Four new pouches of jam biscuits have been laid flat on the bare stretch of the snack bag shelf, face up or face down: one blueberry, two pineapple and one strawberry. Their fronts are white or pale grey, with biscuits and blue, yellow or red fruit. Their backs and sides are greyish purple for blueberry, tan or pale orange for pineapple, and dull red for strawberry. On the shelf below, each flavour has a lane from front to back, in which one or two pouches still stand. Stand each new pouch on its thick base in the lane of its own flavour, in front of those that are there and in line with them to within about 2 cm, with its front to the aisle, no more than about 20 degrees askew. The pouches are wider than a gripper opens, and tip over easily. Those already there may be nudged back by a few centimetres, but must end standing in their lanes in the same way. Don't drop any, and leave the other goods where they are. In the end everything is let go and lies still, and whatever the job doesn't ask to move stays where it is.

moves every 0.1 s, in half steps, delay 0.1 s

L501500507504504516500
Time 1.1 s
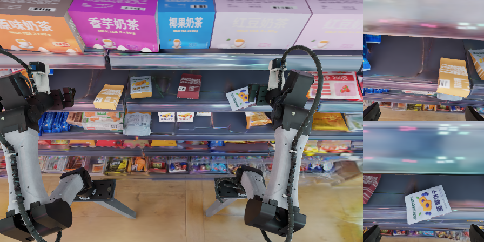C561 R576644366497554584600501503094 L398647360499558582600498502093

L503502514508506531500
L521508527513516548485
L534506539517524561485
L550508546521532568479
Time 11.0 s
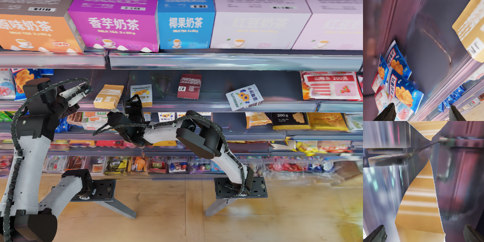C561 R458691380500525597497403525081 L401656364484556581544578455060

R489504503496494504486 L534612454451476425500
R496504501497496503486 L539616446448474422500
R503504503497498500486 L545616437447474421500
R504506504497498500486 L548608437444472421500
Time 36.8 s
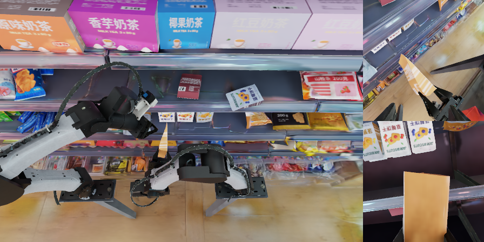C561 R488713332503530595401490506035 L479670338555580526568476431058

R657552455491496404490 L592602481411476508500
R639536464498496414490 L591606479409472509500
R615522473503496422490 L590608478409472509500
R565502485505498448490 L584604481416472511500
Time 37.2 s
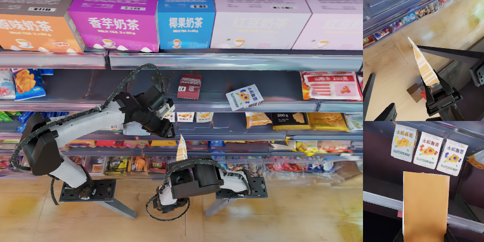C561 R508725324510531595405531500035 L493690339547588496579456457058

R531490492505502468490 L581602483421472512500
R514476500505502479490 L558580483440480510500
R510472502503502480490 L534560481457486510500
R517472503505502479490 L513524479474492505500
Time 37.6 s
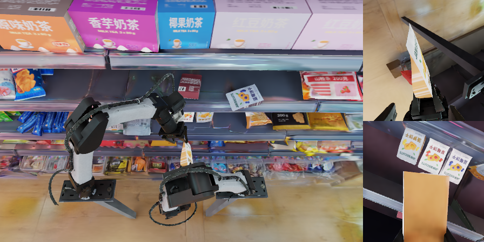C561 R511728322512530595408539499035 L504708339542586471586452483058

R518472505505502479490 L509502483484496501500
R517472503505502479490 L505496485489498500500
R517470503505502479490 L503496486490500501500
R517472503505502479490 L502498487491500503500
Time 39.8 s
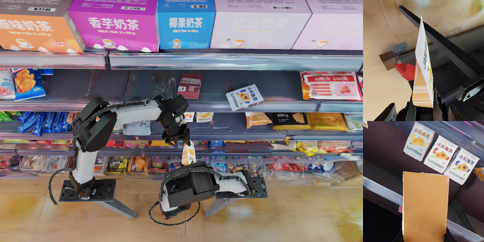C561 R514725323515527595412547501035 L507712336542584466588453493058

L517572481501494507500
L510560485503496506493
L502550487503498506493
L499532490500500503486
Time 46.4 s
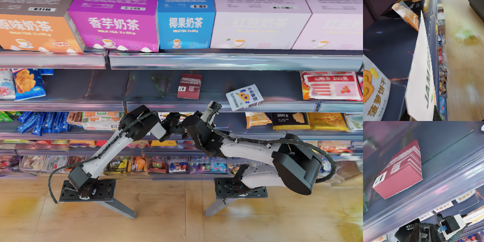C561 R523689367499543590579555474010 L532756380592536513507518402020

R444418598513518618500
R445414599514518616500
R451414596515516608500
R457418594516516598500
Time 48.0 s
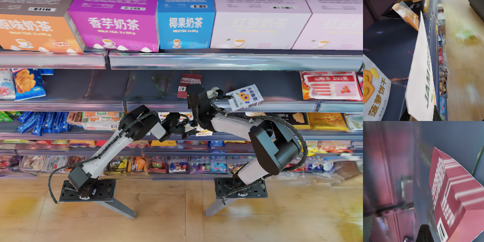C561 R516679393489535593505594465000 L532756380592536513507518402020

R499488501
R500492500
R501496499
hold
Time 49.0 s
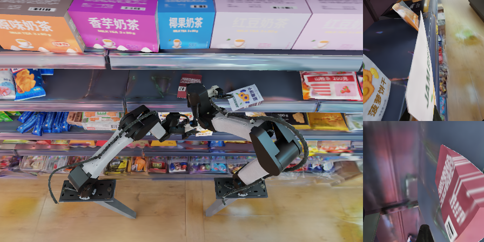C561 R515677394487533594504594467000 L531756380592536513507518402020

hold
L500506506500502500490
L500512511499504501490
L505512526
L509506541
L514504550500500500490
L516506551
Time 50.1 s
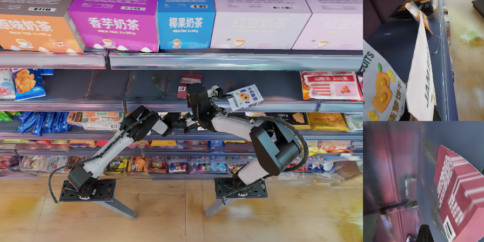C561 R516677393487533593504594467000 L534759391593533514508520402020

L504520504
L508512503497500500490
L507508502496500501540
L504506499496500501540
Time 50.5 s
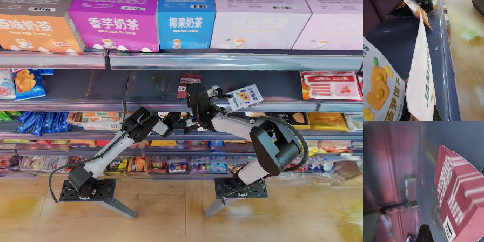C561 R516677393487533593504594467000 L534762391593533514507521402027

L496502498499502501527
L487498498501504499500
L470494498504504499500
L453492500506504497500
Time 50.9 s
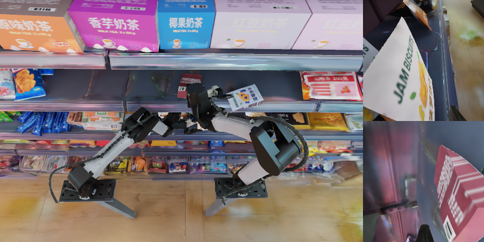C561 R516677393487533593504594467000 L534762391594533514507521402060

L445486503506500497500
L450468506509498495500
L476452509510500493500
L503432503512502492493
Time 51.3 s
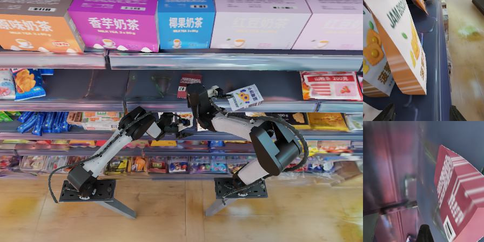C561 R516677393487533593504594467000 L522769387592536514508518402060

L517422498510502490493
L519426491507502493495
L517436492506500494500
L520446492
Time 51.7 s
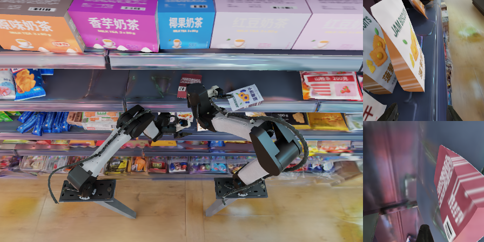C561 R516677393487533593504594467000 L520765386593534514508520402054

L518454496
L517458500503498497500
L513460502501498499500
L513460502500498500500
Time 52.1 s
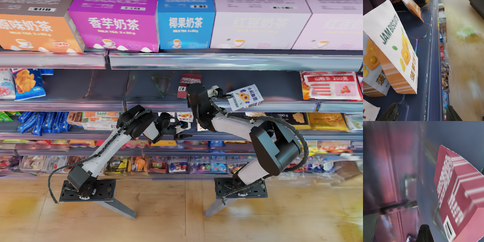C561 R516677394487533593504594467000 L520764382593535513507519402053

L513460502
L514460506
L515462510
L517464512
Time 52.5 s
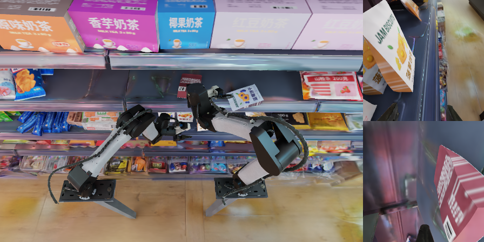C561 R516677394487533593504594467000 L520764380593536513506518402053

L518462513
L518462513
L517462515
L514468512
L507482507
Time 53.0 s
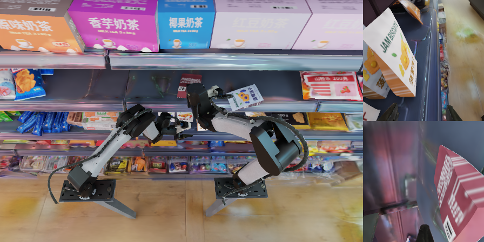C561 R516677394487533593504594467000 L521760382593534514507520402053

hold
L497512497
L496512496
L496510496
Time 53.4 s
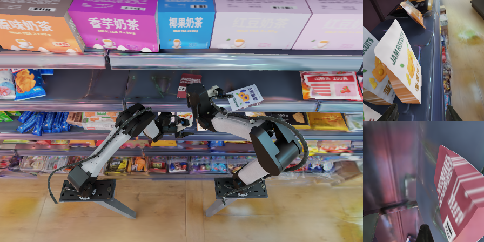C561 R516677394487533593504594467000 L522758383593533515508521402053

L497508497
L499506496
L499504499
L499504499
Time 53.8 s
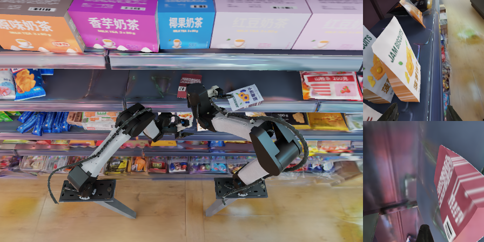C561 R516677394488533593504594467000 L522758382593534514508520402053

L499504499
L499504499
R497504511499498501500 L500504497
R492510524497496500500 L500504497
R492532544492494497500 L499504499
R487562556482492493500
R490578559478492494500
R492580555476494495500
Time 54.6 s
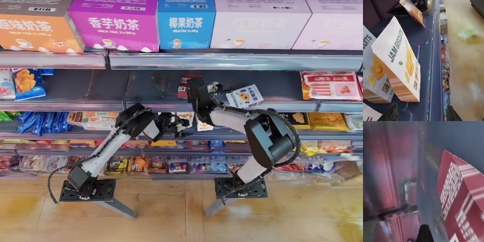C561 R516679401489536593504593464000 L522758382593534514508520402053

R491574534476494495500
R490570515476494495500
R492574491475494494500
R496580479475494491500
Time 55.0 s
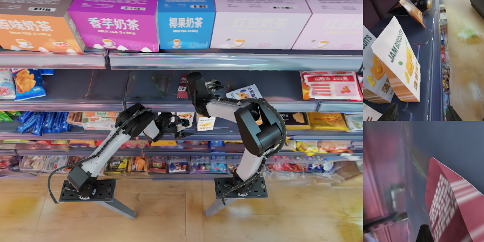C561 R516687408489544589506590456000 L522758382593534514508520402053

R499578467475494491500
R501576460475496491500
R500574439476496490500
R502574421476496490500
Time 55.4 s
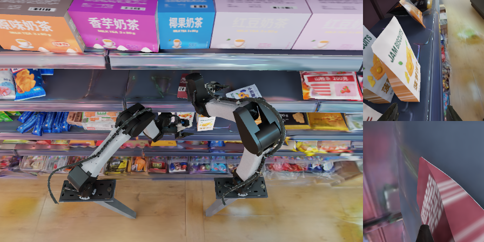C561 R516689407489547588507588454000 L522758382593534514508520402053

R504574400476494487500
R504576394476494484500
R506574405476496484500
R508574418478498485500
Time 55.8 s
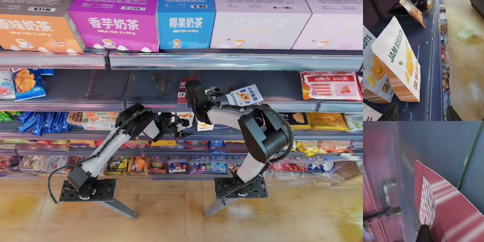C561 R515689398487547588507588454000 L522758382593534514508520402053

R507560444480500488500
R506544463487500493500
R505506482504500496500
R503464494523500501500
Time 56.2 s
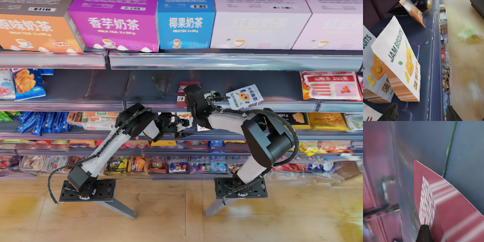C561 R515689394488547588506588454000 L522759382593534514508520402053

R504436499535504502500
R504412504547508502500
R511428473541514505514
R520454442532520508507
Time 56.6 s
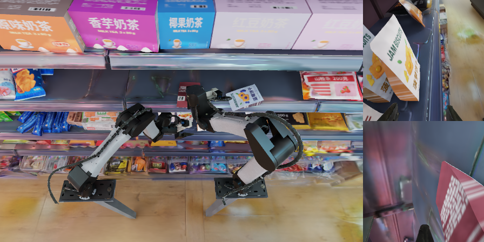C561 R516680394489532594503595468002 L522759382593534514508519402053

R521482400522520506508
R521494377517522506500
R514508381517518509515
R514516396515516513512
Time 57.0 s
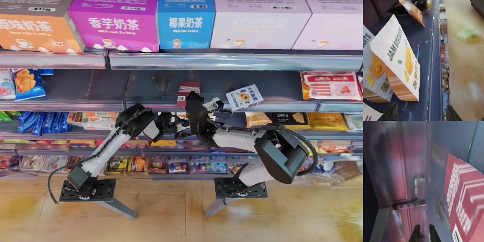C561 R516675379493520598499598480014 L522759382593534514508519402053

R513548430510514504525
R508570451504512499519
R503564475502508496515
R500554486499504496506
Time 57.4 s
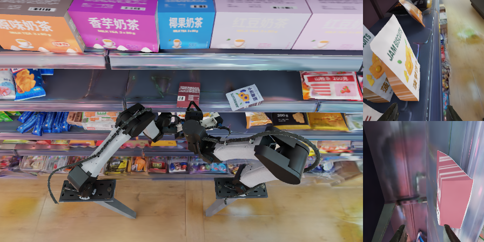C561 R515681368496515599498599485041 L522759382593534514508519402053

R503526492
R503516492
R504520490
R503524489
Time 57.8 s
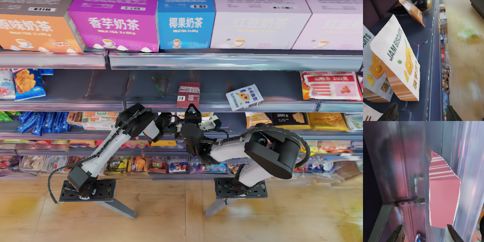C561 R515683368498514599497599486045 L522759382593534514508519402053

R503524489497500494500
R503526489496500493500
R503524492496500493500
R504514496
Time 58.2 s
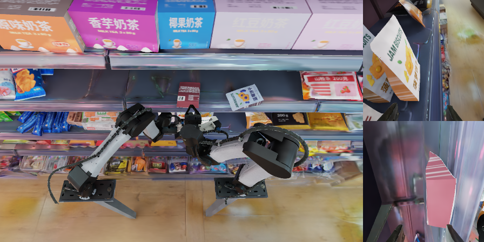C561 R515685367498514599498599486045 L522759382593534514508520402053

R503508497
R501504499
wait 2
R493498510499496501505
R484494521500494503505
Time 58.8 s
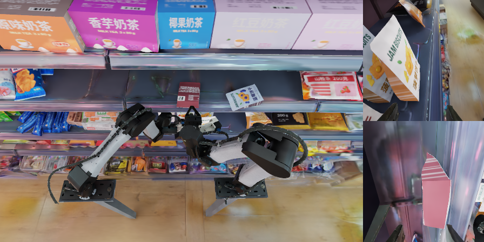C561 R515686366499515599499599485046 L522759382593534514508520402053

R484498535499492501521
R485500548497492503519
R489496558498494504526
R489494561500492503517
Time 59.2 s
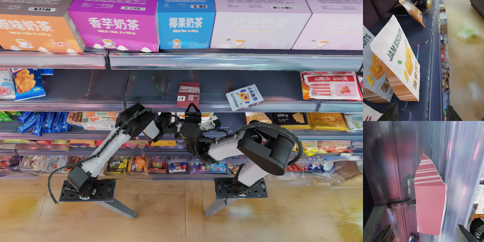C561 R516689370498518598500598482071 L522759382593534514508520402053

R487492562500492503509
R489488561503494503500
R488482551504494504500
R488480542506496503500
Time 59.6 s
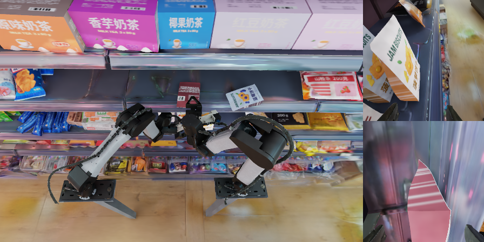C561 R517691378499520598500598480084 L522759382593534514508520402053

R485482525506494503493
R483482517504494502493
R493490507503496503486
R503496503501498501486
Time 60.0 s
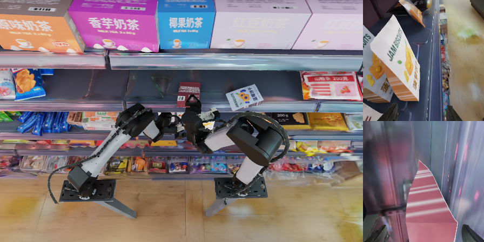C561 R516691381499521598500598479075 L522759382593534514508520402053

R503496503501498501486
R503496503501498501486
R501492504503498503486
R500490506503498503486
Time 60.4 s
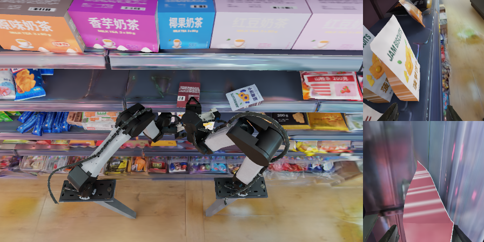C561 R517692380499521598501598479054 L522759382593534514508520402053

R498492504503498503486
R498492504503498503488
R498492504501500501492
R499492501501500501493
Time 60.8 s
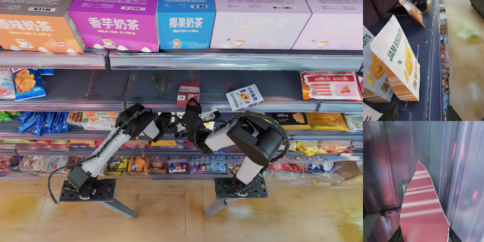C561 R517692381498521598500598479042 L522759382593534514508520402053

R499492501501500501493
R499492501
R499492501
R499492501
R499492501
R499494501
R499496501
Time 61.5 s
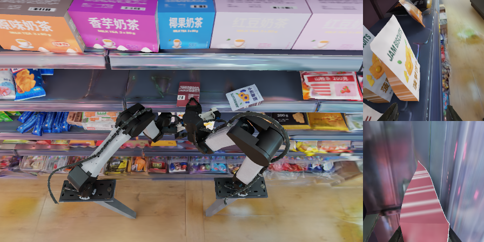C561 R517691381498521598500598479042 L522759382593534514508520402053

R502494496499502499490 L501496501496498498500
R506492492497504497490 L500492503494496497500
R510480476497502486490 L493488487480490497500
R512472463496502476490 L485486470468484495500
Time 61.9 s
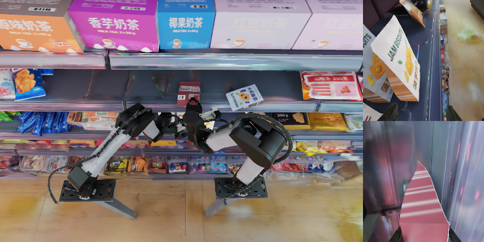C561 R517690380498521598501598479042 L522759382593534514509518402053

R510462438500498456490 L463484438445474500500
R508460418501492441490 L455464427432466504500
R508474398502486421490 L447434421425462508500
R511490390501484408490 L447418427422460511500
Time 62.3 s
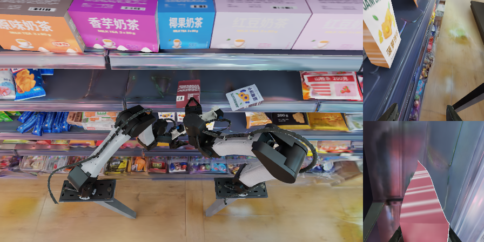C561 R516679371495517598515597484042 L512764367589545511519487403053

R511510396502480401490 L438412426416464511500
R511522407504480397490 L430422421411468514500
R510538424504480394490 L418430415405468516500
R506546434504478394490 L416430409401470518500
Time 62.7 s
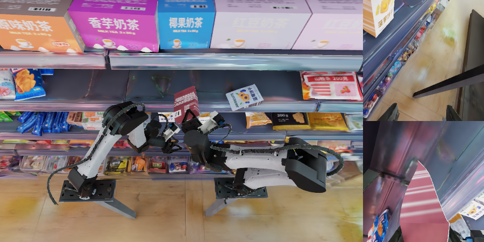C561 R514675354486516598553585493042 L502751353584554505535453419053

R504562444504478394490 L411424416398468517500
R504572449504476391490 L410420417398468517500
R501568455507476394490 L407414420396464519500
R500560456508476398490 L404414417395462520500
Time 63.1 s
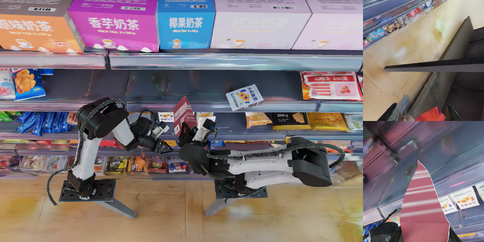C561 R511681345479523595585552506042 L490737343581558493549426454053

R498552455511474401490 L415402437399460519504
R498544455513474404490 L426394454402460516500
R495540455515470406490 L443390466402462516500
R494540453516468407490 L454388472399462516500
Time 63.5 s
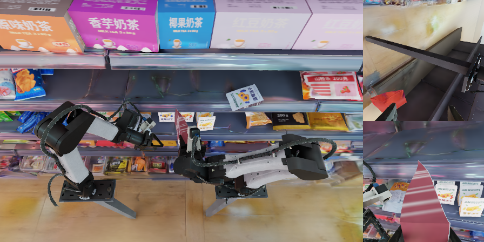C561 R509689337474531592597509524042 L479719339581557487557418497057

R493540455516466407490 L485394473396470519500
R490540454516464407490 L508400470393476522500
R483530456519466416490 L535410472413486519500
R477524456519466421490 L547422474433494517500
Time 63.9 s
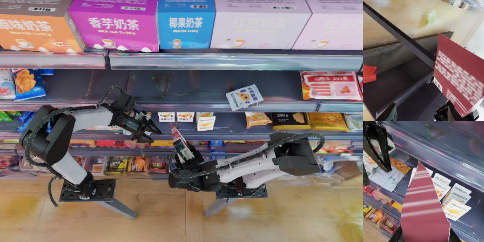C561 R506694330471537588585468541042 L480701343581554478558427536057

R484520466515474441490 L533458463452500516500
R495520477512484458490 L511482462463500513500
R506516489509492475490 L492498466473498512500
R506512494506496483490 L489500471479498509500
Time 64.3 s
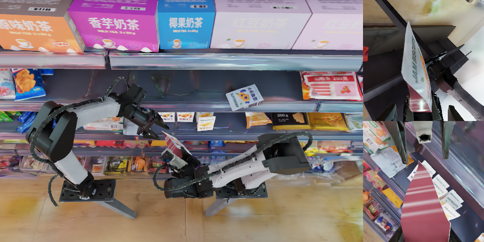C561 R502697325469540586568445549042 L487694342579552469561436548057

R504506496506498489490 L491498479484500507500
R504504496506498492490 L491498481489500505500
R504504496504500493490 L492498483489500505500
R504504496504500493490 L493496484490500504500
